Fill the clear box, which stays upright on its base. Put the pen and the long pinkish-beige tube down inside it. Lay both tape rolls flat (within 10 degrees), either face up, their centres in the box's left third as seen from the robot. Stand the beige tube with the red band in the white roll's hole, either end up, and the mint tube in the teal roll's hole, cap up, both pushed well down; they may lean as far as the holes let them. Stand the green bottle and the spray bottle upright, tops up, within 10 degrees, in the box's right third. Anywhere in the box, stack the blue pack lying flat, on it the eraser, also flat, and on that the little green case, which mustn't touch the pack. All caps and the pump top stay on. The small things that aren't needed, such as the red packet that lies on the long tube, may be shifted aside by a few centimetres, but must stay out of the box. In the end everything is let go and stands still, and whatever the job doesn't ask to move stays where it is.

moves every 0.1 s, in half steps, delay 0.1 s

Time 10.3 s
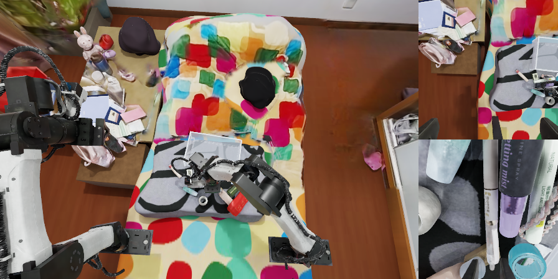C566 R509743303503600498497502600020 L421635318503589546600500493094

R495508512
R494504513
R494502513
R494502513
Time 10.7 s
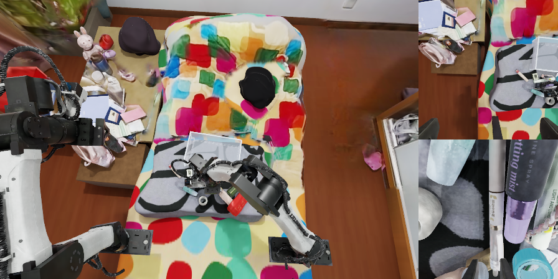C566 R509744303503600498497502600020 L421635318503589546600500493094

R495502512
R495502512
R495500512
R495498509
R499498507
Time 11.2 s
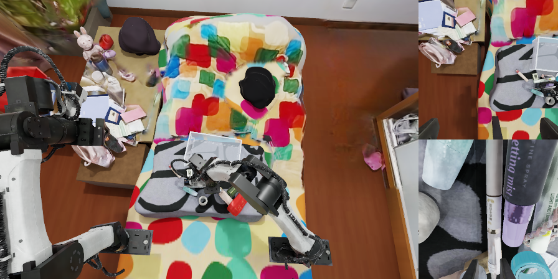C566 R508744304502600499497501600020 L421635318503589546600500493094

R500498506
R500500503
hold
hold
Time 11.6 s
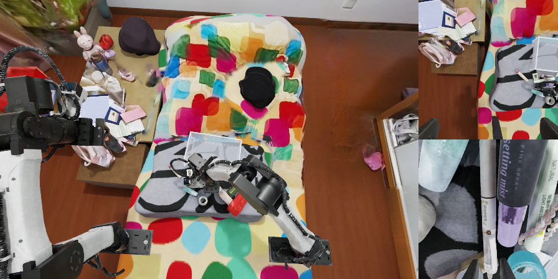C566 R508744304503600500497500600020 L421635318503589546600500493094

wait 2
R501510499
R503520500500498497500
R503524500
R500522500
R497514500
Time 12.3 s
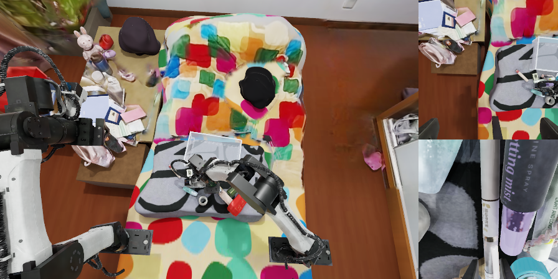C566 R509748304505600499497501600020 L421635318503589546600500493094

R495508503
R496504502
R496502502
hold
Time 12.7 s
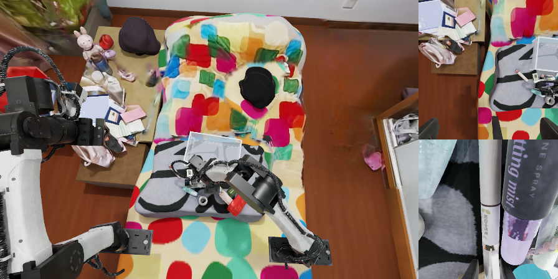C566 R509748304504600499497501600020 L421635318503589546600500493094

hold
hold
R499500499500500500480
R499500499500500500480
R499500499499500499490
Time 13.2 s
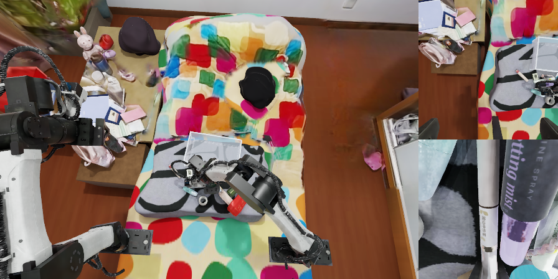C566 R508749304504600500496501600011 L421635318503589546600500493094

R499500499499500499490
R501500499499500499490
R500462503501500501490
R498424509504502504490
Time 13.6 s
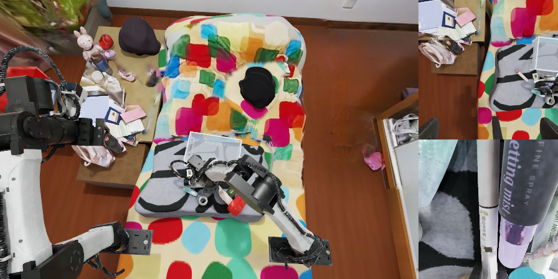C566 R508749305504600500496500600011 L421635318503589546600500493094

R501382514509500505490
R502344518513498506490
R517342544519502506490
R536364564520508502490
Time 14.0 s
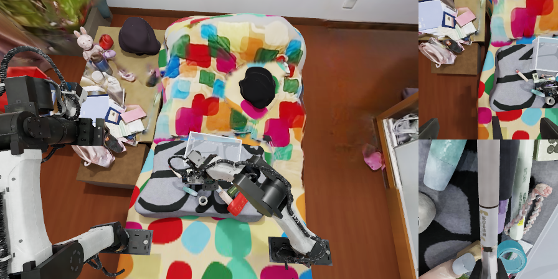C566 R505731308499600507495493600011 L421635318503589546600500493094

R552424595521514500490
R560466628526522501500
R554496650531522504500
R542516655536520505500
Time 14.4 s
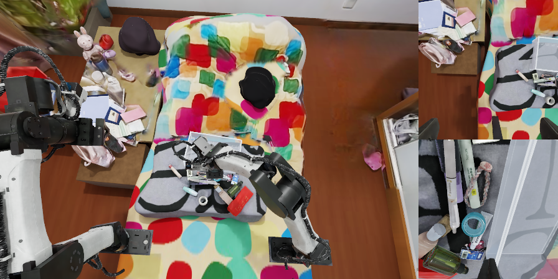C566 R513724323500599517504483598000 L421635318503589546600500493094

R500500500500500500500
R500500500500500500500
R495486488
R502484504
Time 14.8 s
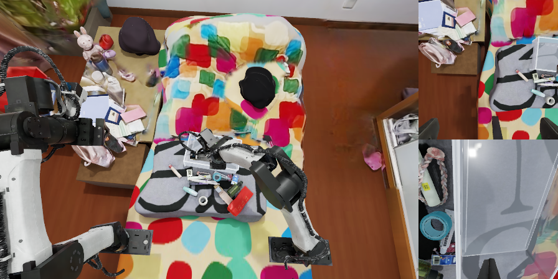C566 R513727328501598521505479598000 L421635318503589546600500493094

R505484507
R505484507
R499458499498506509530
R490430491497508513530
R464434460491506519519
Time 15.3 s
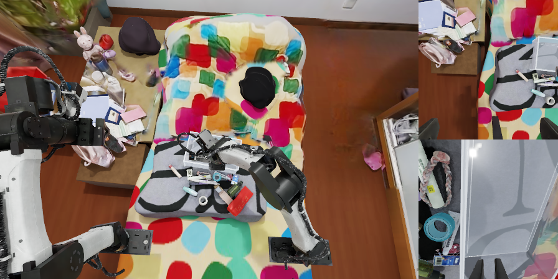C566 R514727328501598520505480598029 L421635318503589546600500493094

R435442434486506528500
R419476417482506532500
R412510398475506531500
R431546415475510528500
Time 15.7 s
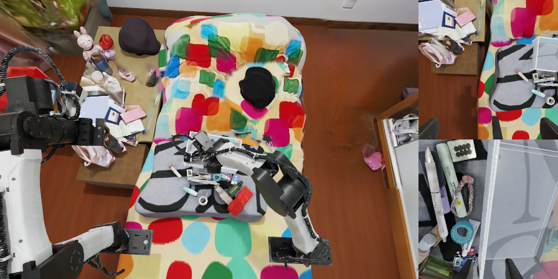C566 R505723318492599513506488599029 L421635318503589546600500493094

R447566445477514525500
R474578469483516517500
R498584475482514505500
R504556480486510504500
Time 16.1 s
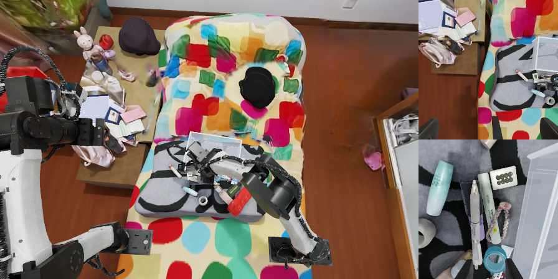C566 R500734310487599504511498599029 L421635318503589546600500493094

R499526489492508506500
R496508496496508507500
R497506495496506507500
R500506494496506504500
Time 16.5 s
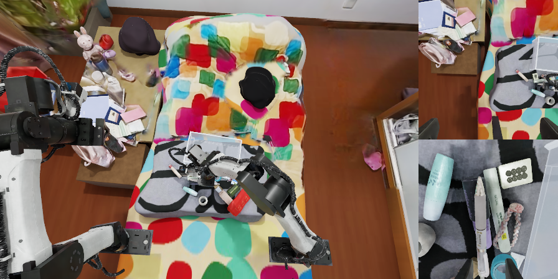C566 R500736310486599503512498599029 L421635318503589546600500493094

R501506493496506504500
R500504494496506504500
hold
hold
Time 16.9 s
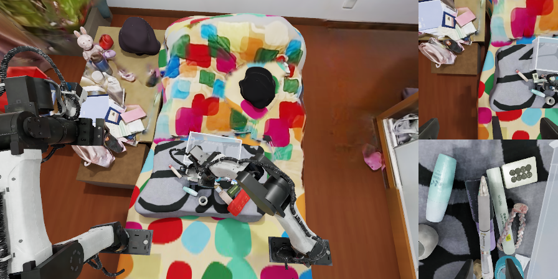C566 R500737309484599502514501599029 L421635318503589546600500493094

hold
hold
hold
hold
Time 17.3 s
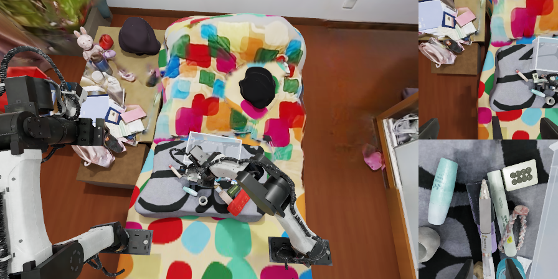C566 R499737309483599502515501599029 L421635318503589546600500493094

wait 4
R497510500
R493522499501498499500
R492530501
R495538503
R496538502
R492530503
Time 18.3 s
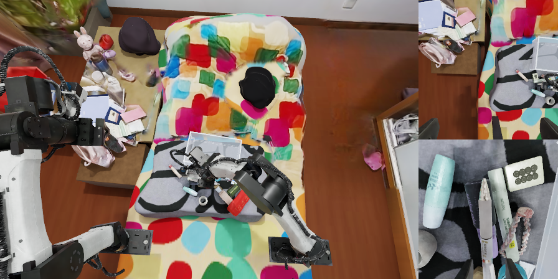C566 R500741308484599501515501599029 L421635318503589546600500493094

R490520505
R492518503
R495514503
R496514502
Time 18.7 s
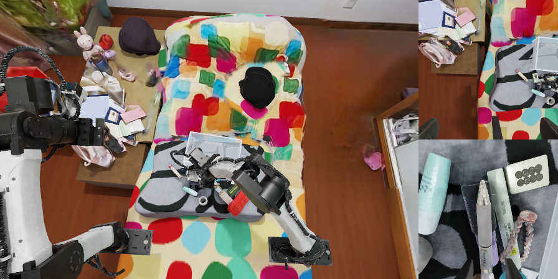C566 R499742309483599502515501599029 L421635318503589546600500493094

R497514500
R499514499
R499514499
R499514499
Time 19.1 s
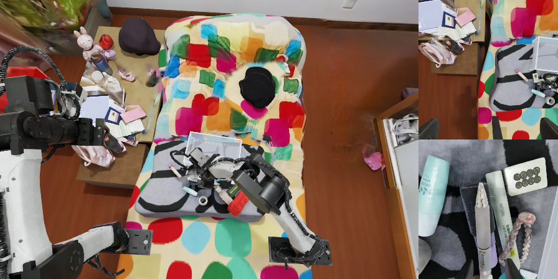C566 R499743309483599502515501599029 L421635318503589546600500493094

R499510499
R496504502
R493498505
R492496506
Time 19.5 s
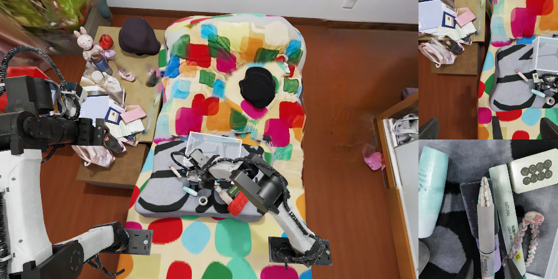C566 R500744308484599501514501599029 L421635318503589546600500493094

R493496505
R496498504
hold
hold
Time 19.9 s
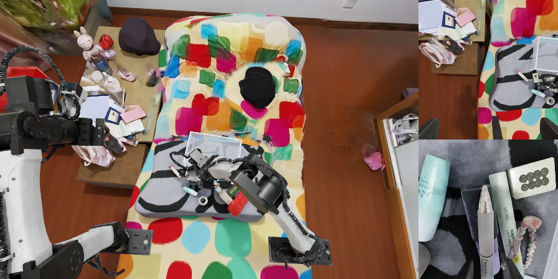C566 R499744309484599502514500599029 L421635318503589546600500493094

hold
hold
hold
R501502499
R500502497499500499500
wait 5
R501504496
R501506493
R501506493
R502506494
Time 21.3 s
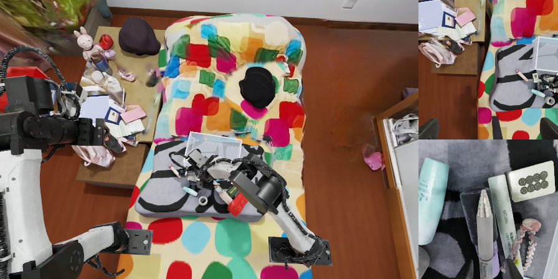C566 R498744309484599502514500599029 L421635318503589546600500493094

R504506496
R505506497
R505504497
R505504497
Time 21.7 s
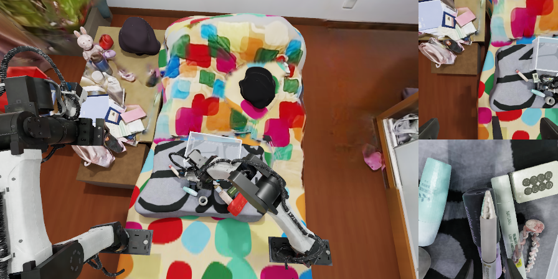C566 R498745308484599502514501599029 L421635318503589546600500493094

R504502498
R505502497
R504502498
R504502498
hold
R503500500500500500477
R503500500500500500477
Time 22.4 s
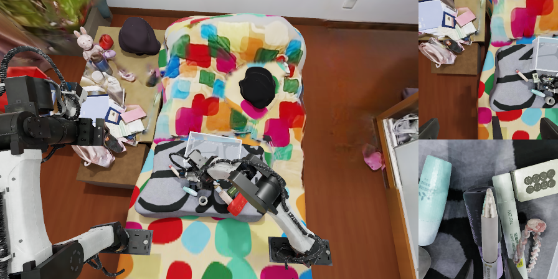C566 R498745308484599501514501599017 L421635318503589546600500493094

R500500500500500500490
hold
hold
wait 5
R496460504503500503490
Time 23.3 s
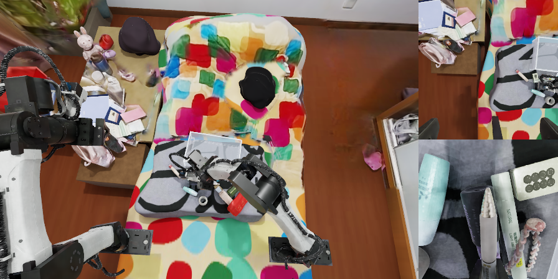C566 R498745308484599502514500599011 L421635318503589546600500493094

R492420512506500505490
R497378516511496502490
R499342523517494499490
R510340552524494494490
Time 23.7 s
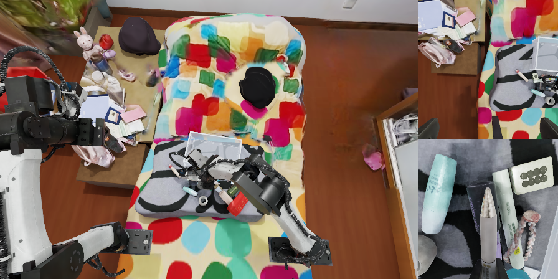C566 R498736309484599504514498599011 L421635318503589546600500493094

R527360572526496489490
R538416608529500486490
R543458635532506485490
R549494650535508485490
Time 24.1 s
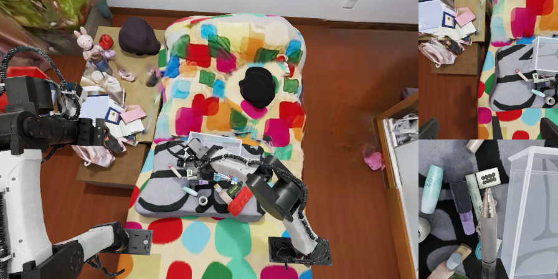C566 R501722321487598516514486598011 L421635318503589546600500493094

R547528649532506483490
R545552636529504480490
R535554635530502481490
R525548632530502487490
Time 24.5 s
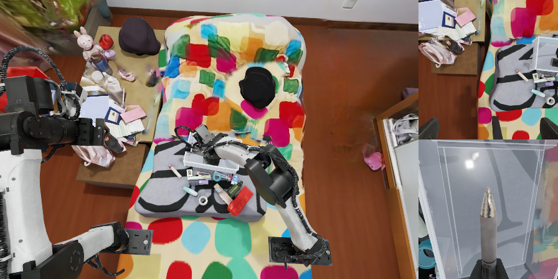C566 R509733339499597525518475595011 L421635318503589546600500493094

R517544628531502490490
R511542593524500494490
R508540560517498493490
R502518540511498497490
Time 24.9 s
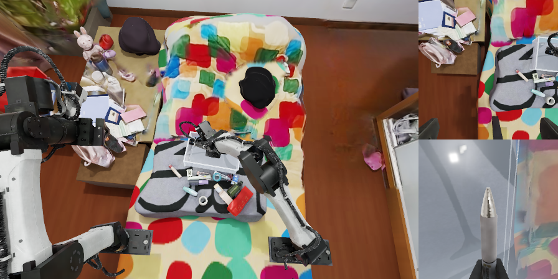C566 R513744350504595532518468593011 L421635318503589546600500493094

R495496536511498499490
R491480537514498502490
R490474539514498502490
R492476536513498501490
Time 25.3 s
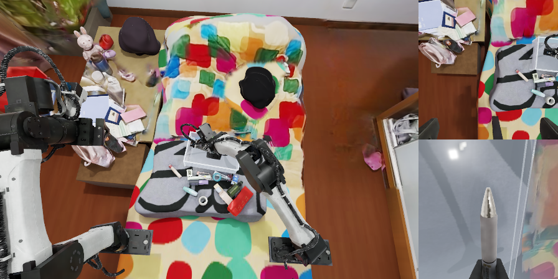C566 R513746350504595532517468593011 L421635318503589546600500493094

R494476534513498501490
R495480530510498501490
R498488520507500501490
R502492513
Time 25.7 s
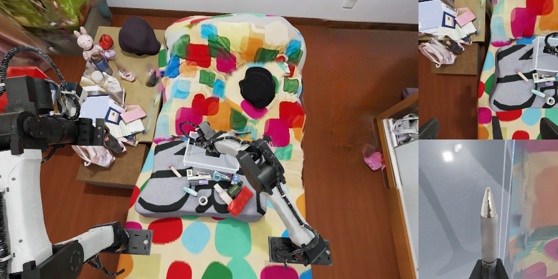C566 R512744354504593536516464592011 L421635318503589546600500493094

R503496505
hold
hold
hold
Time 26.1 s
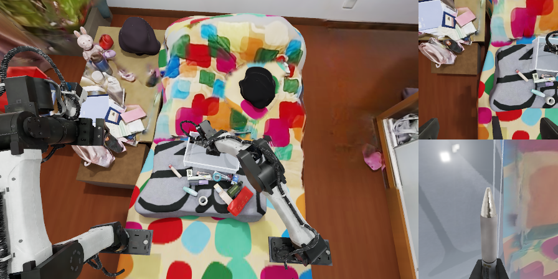C566 R512744355504593537517463591011 L421635318503589546600500493094

hold
R501510501
R503520503499498499490
R503526503
R503534500
R505536497
R505532494
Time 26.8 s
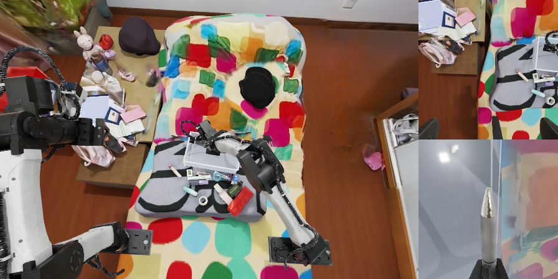C566 R512746355504593537516462591011 L421635318503589546600500493094

R503524497
R501516499
R503516497
R503516497
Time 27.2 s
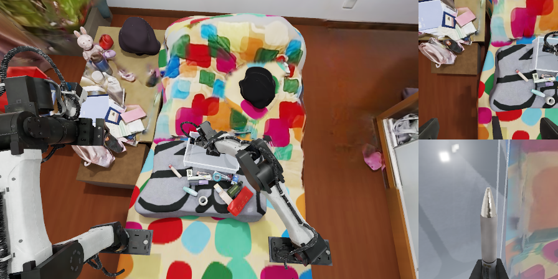C566 R512747355504593537516462591011 L421635318503589546600500493094

R503516497
R504514496
R503508497
hold
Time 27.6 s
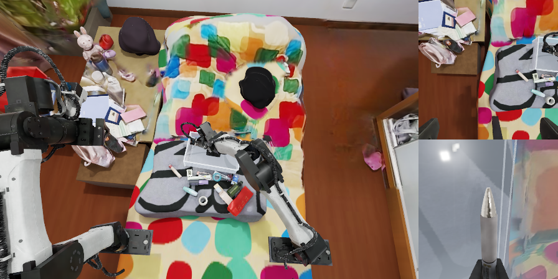C566 R513749355504593537516463592011 L421635318503589546600500493094

hold
hold
R499500499500500500514
R499500499500500500507
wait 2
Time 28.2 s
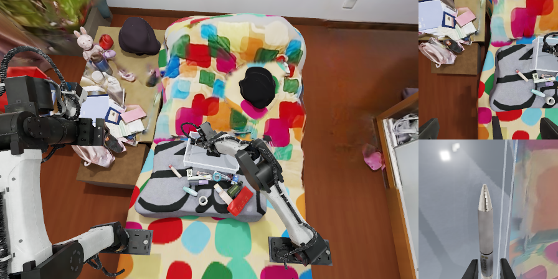C566 R513749355504593537516463592017 L421635318503589546600500493094

hold
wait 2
R497458503503504503500
R496416510506508505500
R499390486506528511500
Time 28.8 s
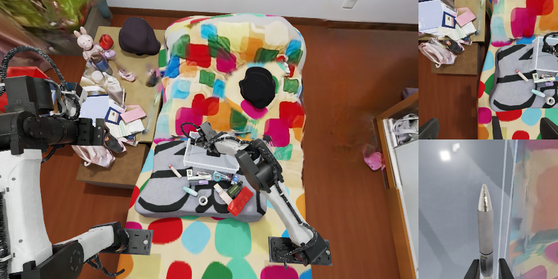C566 R513749355504593537516463592017 L421635318503589546600500493094

R502366462509546516500
R505370435511564521500
R502394416513572525500
R498424400511576523500
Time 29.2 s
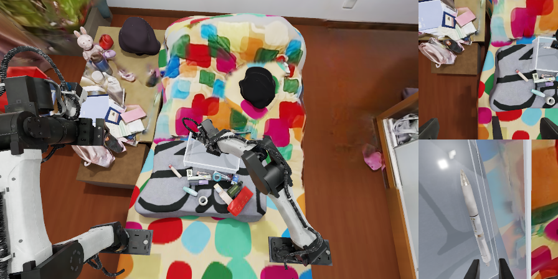C566 R514733350505591540541461583017 L421635318503589546600500493094

R504440394511578523500
R505438401516580527500
R510428407520582529500
R501422415525580535500
